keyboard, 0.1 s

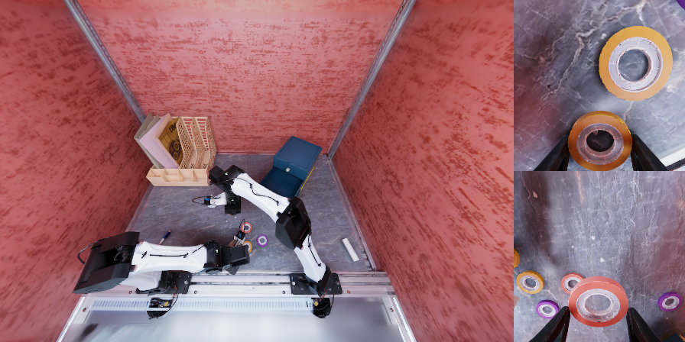R -102 663 327, -8 100 4, -10 -4 99, 52. L -98 783 144, 14 96 23, 87 0 -50, 52. Camera 797, 1 77 63, 100 -1 0

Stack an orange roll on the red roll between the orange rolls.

R> d9 r10 w3 i1 q2 x22 L> x22
